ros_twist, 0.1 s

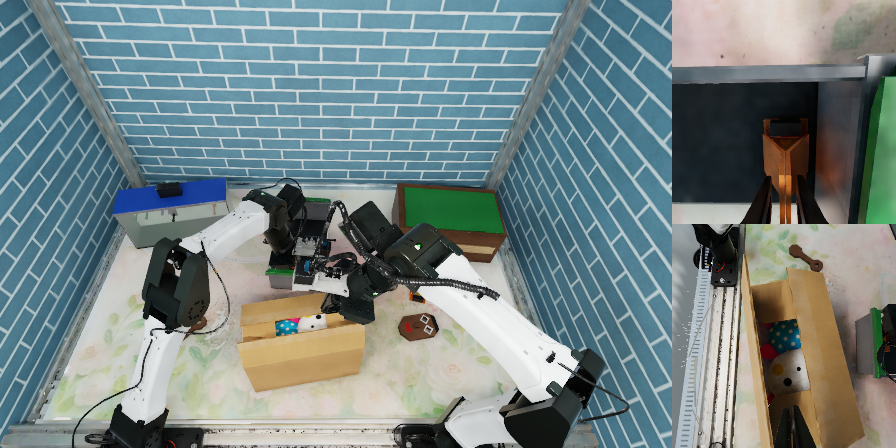R 176 -50 266, 0 57 -82, 100 0 -1, 0. L 398 35 61, -1 -24 -97, -100 7 -1, 17. Camera -132 -48 875, 64 -2 -77, -1 -100 2

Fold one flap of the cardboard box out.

right_twist: {linear: {x: 0.001, y: 0.035, z: -0.060}, angular: {x: 0.00, y: 0.00, z: 0.00}}
right_gripper: {position: 0.000}
left_twist: {linear: {x: 0.000, y: 0.000, z: 0.000}, angular: {x: 0.00, y: 0.00, z: 0.00}}
left_gripper: {position: 0.016}
